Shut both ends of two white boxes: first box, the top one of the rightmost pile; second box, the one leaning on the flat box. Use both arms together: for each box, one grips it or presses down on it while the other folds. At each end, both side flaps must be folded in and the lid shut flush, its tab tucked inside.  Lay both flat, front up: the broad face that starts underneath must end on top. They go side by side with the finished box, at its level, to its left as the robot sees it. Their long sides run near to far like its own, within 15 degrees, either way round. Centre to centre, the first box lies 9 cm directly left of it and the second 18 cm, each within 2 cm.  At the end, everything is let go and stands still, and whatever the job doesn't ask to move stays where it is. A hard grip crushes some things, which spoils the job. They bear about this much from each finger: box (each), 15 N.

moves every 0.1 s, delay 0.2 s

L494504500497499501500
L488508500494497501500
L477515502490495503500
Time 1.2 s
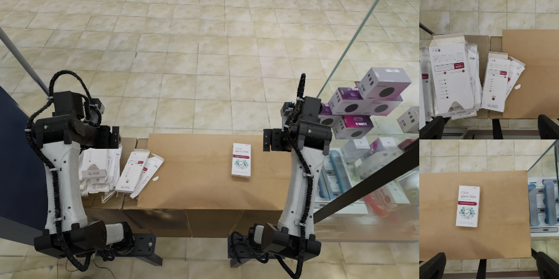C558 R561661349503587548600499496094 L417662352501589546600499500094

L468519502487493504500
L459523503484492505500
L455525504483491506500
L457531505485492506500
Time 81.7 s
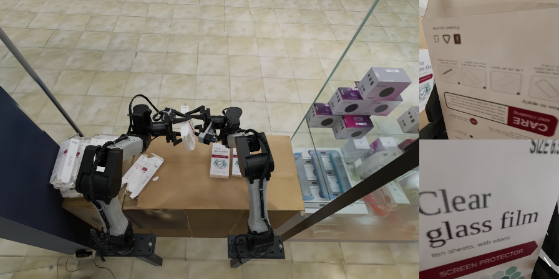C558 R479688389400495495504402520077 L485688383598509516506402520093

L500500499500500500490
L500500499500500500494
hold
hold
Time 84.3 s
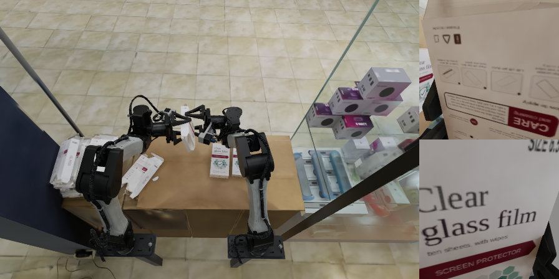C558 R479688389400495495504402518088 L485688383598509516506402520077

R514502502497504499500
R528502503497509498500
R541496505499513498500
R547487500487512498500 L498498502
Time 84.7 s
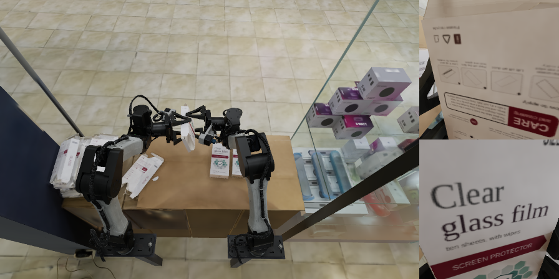C558 R480691389400496497504402522093 L485688383598509515506402520077

R546479495475509499500 L498498502
R536473491464506502500 L499498502
R528471489456505503500 L499499501499500500500
R523475489451504505500 L499501501497498502500
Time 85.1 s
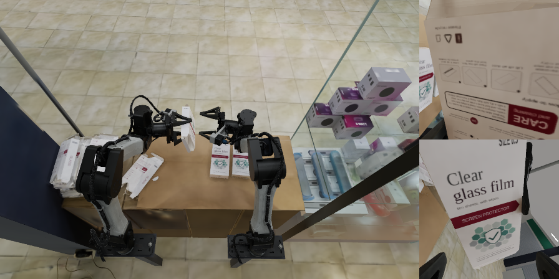C558 R495690389401498511506407536093 L486689383598509515506402521077

R521479490448505506500 L499503501495497503500
R518481491447506507500 L499505501492495505500
R517482491447506508500 L499504501491493506500
R515482491448507509500 L499501501490491508500
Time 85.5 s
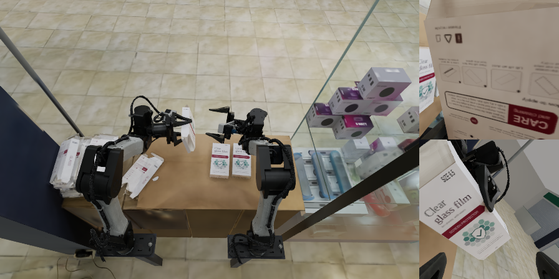C558 R502683386402499519514432571093 L486690383598511516507403523077

R514483491448507509500 L498499500491490510500
R512484491449507510500 L500498499491490511500
R511485491449508511500 L501499497491490511500
R510487489449508511495 L501501496490490511500
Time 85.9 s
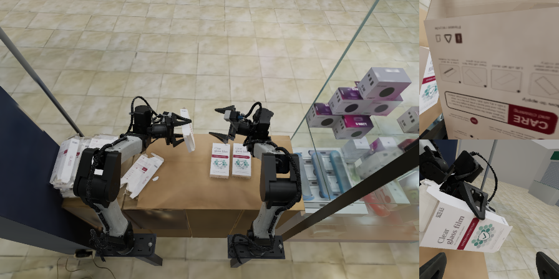C558 R506679384404501527526475593093 L485692383595520522512406531077

R510488489449508512495 L500502496490490511500
R509489488450509513493 L499501497490490511500
R508490488451509513495 L499500497490490511500
R507491487451510514492 L499499496490490511500
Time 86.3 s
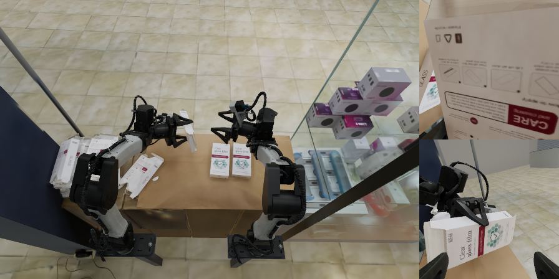C558 R509675381406505534534524591088 L485692383591531528519410539077

R507491487452510514494 L499499495490490510500
R506492485452511515492 L498500495489490510500
R506493485453512515495 L497500495489489510500
R505495483453512515493 L498499495489489510500
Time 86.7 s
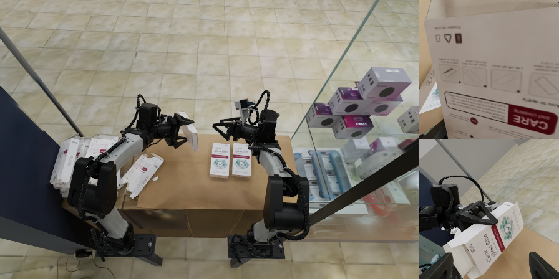C558 R510674378409510541537566565078 L485693382584542533525415547077

R503495483454512515495 L498498494489489509500
R501496482454513516492 L499496494490490508500
R499497481455514516494 L498495495491491507500
R498498480456515517492 L499494495492492505500
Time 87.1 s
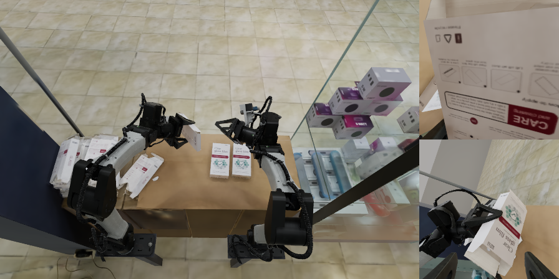C558 R512673374414518547532592523068 L486694382577553536529421554077

R494498478457515517495 L499493495494494503500
R491496480462513516495 L500493495495495501500
R489494483467512515500 L500492496497497500500
R485492485476508513500 L500490496498498500500
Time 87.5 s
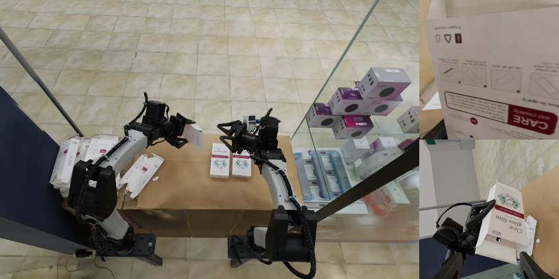C558 R512674369419526552517596477059 L486694381572558537530425559077

R480490486483505512500 L500490497
R485490490491502509500 L500491496
R491488495496501506500 L500492496
R496486499501501505500 L500492496
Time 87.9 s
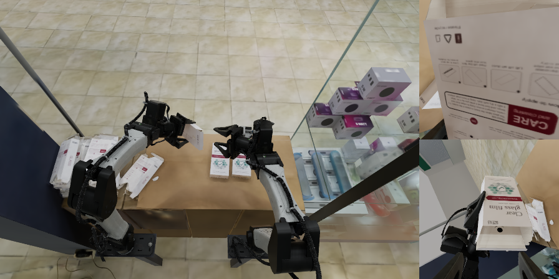C558 R506676364420532551503587451057 L486693382572559537530426560077

R496486498503499504500 L500492497
R496485498504498504500 L500494498
R495485497505498503500 L500498499
R496485497505498503500
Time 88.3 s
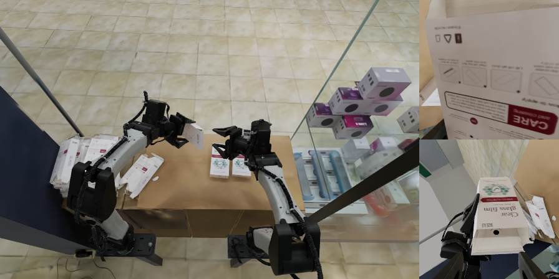C558 R507676364421533552500585447057 L486691381572559537529426561077

R496487498505497502500
R497491499504498502500
R497495499502498501500
R498497499
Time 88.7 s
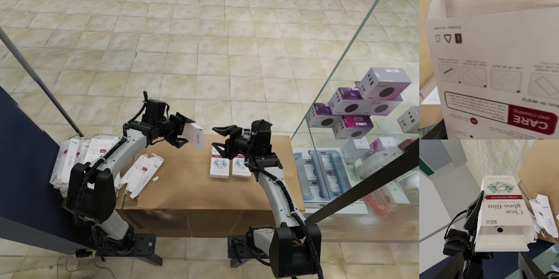C558 R506673364421530553499587450057 L486691380571559537529427562077

R499499499
hold
hold
hold
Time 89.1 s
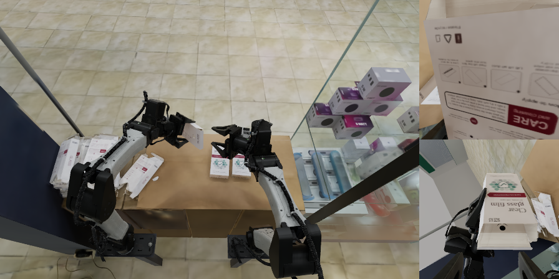C558 R506672364420528552499587451057 L486691380571559537529427562077

hold
R495501509501503500500
R489502516503505499500
R484506522502505499500
R485513527500505499500
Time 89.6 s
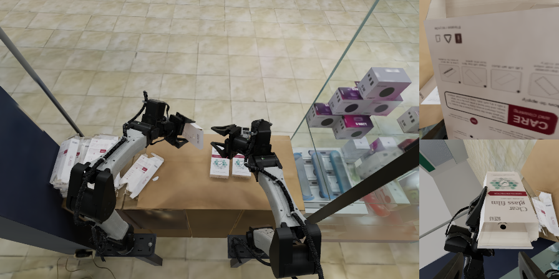C558 R504672363419527552499588452057 L486691380571559537529427562077

R486514521498506499500
R486508513499506499500
R487504504500505499500
R490507499500505499500
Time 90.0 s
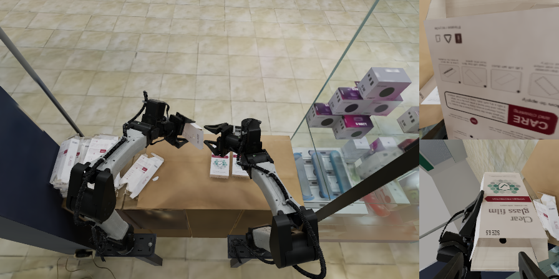C558 R498675367419528551500587451057 L486691380571560537529427562077

R494510497499505499500
R498512496498505499500
R503508495498504499500
R507505494497503499500
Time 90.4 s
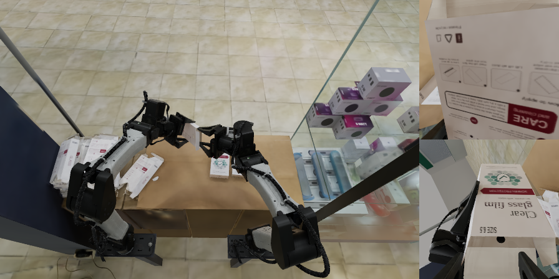C558 R493676365418528550500587452057 L486691381571560537529427562077

R511502490498503499500
R516502486497503499500
R516507483497503499510
R516512484497503498510
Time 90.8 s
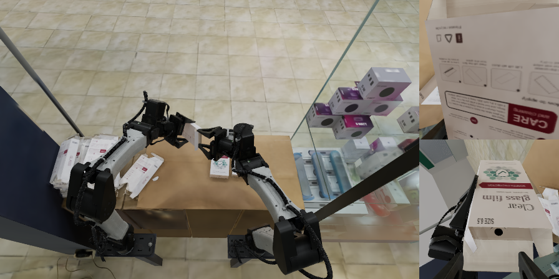C558 R493675363418527551499588453057 L486691381571560537529427562077

R512515490496503498532
R509514495496503498527
R507511499496502498513
R506510500496502498500
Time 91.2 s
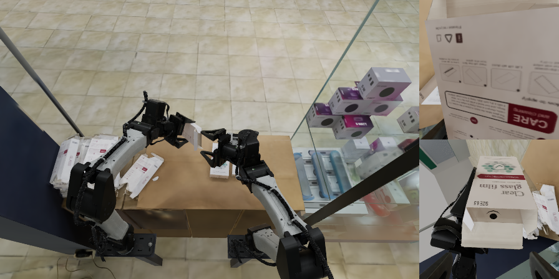C558 R496675358419526552498589454086 L486691381571560537529427562077

R506509500497502498500
R506509500497502498500
R505508500497502498500
R503506500
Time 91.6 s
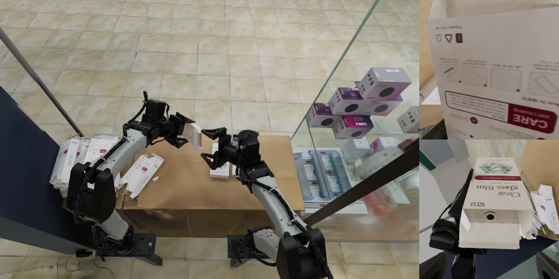C558 R497675358419527552498588452093 L486691381571560537529427562077

R502504500
R501502501
R501501501
R501500502
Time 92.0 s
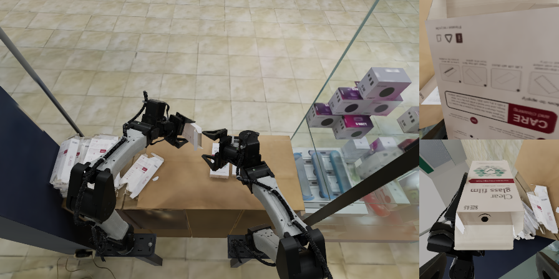C558 R497677357420529552499586449093 L486691381571560537529427562077

R501500502
R501500502
hold
R500499509503502501500
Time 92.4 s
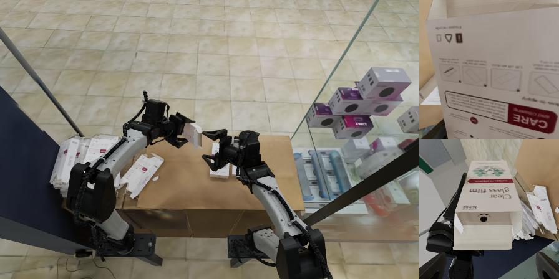C558 R497677357420529552499586450093 L486691381571560537529427562077

R500498517505503502500
R496502522504503502500
R493506525503502501500
R491507521501501501500
R491503516
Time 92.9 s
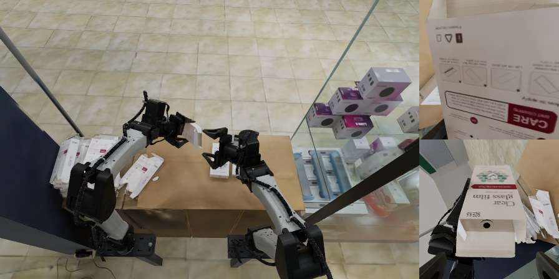C558 R498678360421529554498587451093 L486691381571559537529427562077

R492497511502500502500
R493495508
R493494507501500502483
R493493506501499502483
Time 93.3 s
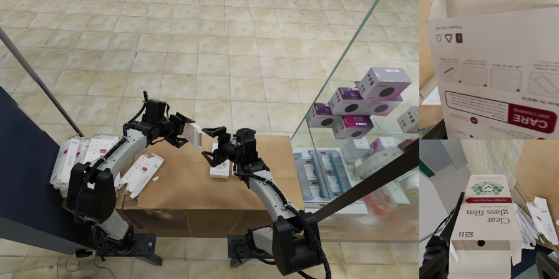C558 R497682364422530555499587450093 L486691381571560537529427562077

R493494506501499502472
R493493506501499502480
R492493507502499502490
R491491509503499502500
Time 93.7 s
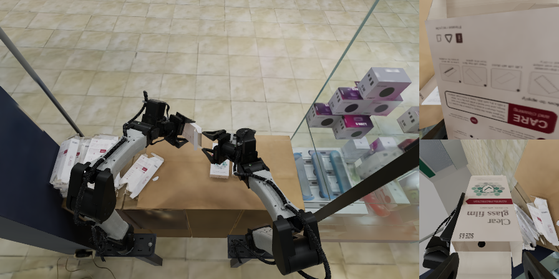C558 R497682364422530555499587450062 L486691381571559538529427562077

R489492511503500502500
R488491512503500503500 L500501498
R489492511502500503500
R490493509501499502500
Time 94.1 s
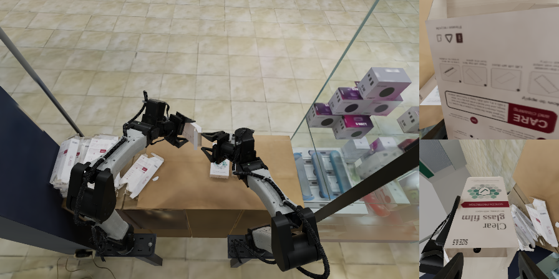C558 R496684365422531554499586450057 L486691381571559538528426562077

R492493507498499501500 L501500498
R492495505496498500500 L501500497
R494493503494498499500 L502499497
R494493502494497499500 L503500496
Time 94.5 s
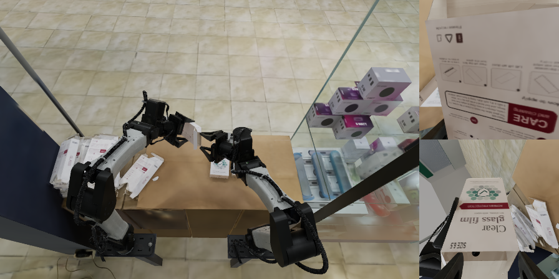C558 R495685366422532554500586449057 L485691382570560539528427562077

R501489495497498500500 L503500496
R508485489500498501500 L503500496
R514480479503499502500 L503500496
R518476471504499502500 L501500497
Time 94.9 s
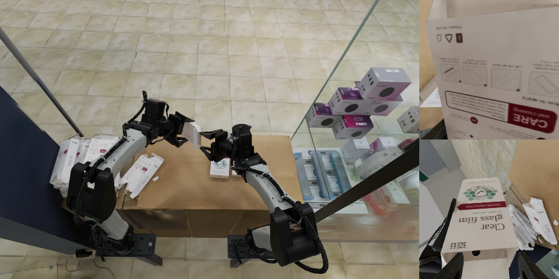C558 R496684366422536552501583444057 L486691381571559538528427562077

R509476472506499502500 L495502501
R499480476505499502500 L493502503500497502500
R489495483 L493502504500497502500
R484504488497497501500 L494501503500497501500
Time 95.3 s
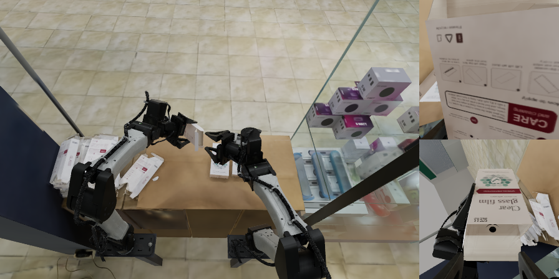C558 R500674360423529557498587451057 L488691380573558535529426561077

R488507493495498501500 L495501503500497501500
R494506497496500501500 L496501503501497501500
R497506499496501500500 L496501503501497501500
R497506499496500500500 L497501502
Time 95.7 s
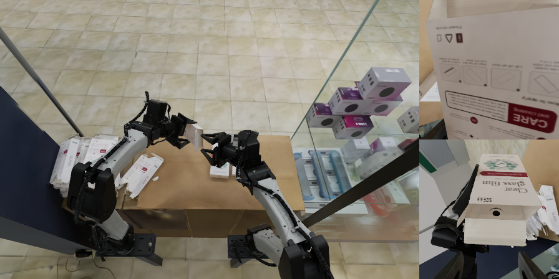C558 R496673356421528554499588453057 L488691379573559535529427561077

R497506498496500501500 L497499502
R498506498496500501500 L498498502
R498506499497500500500 L499496502
R499505499 L500496502
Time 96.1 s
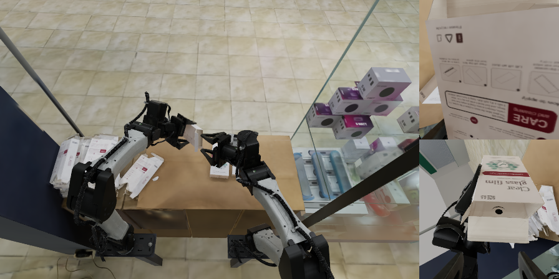C558 R496673356421528555499588453057 L487692380571560536530427562077

R499504500 L500495502
R500504500 L500495502
R500504500 L500495502
R500503500 L500496501
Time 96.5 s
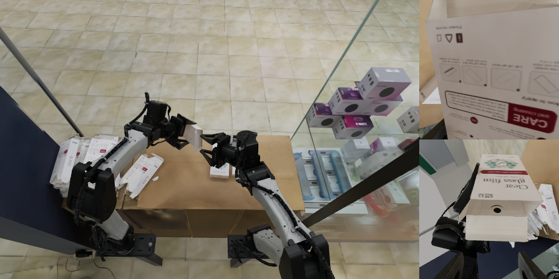C558 R496673356421529554498587451057 L487692380571560536529428562077

L500497500
hold
hold
hold
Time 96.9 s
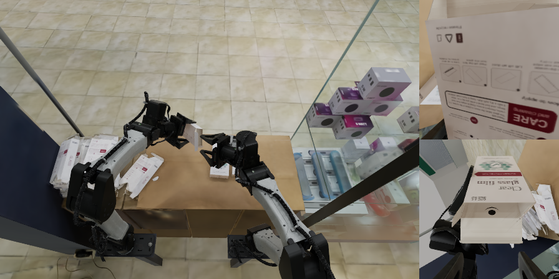C558 R496674356421529554499587451057 L487691380571559537529426561077

hold
R503500501500499500519
R506500502499498500519
R508498509501499500527
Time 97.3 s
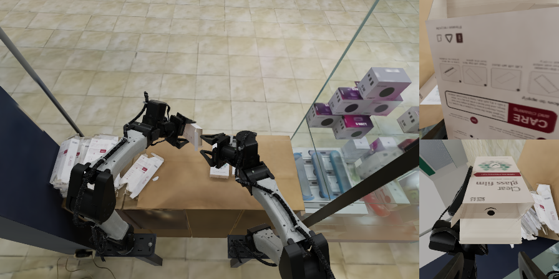C558 R496674356421530554499587450061 L486691380572559537529426561077

R509495514503499501518
R505492517506499502509
R501488519509499502500
R496486519511498502500
